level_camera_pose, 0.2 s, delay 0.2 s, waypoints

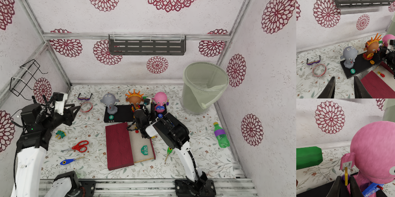R 32 782 602, 38 7 92, 92 -8 -38, 15. L -347 582 429, 37 34 87, 92 -1 -39, 29. Camera 887, 1 77 64, 100 -1 0
R508696400538507592592492462015 L413645357537534587592499461029

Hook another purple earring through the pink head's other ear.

R509696403539509592592499461000 L413645357537534586592499461030
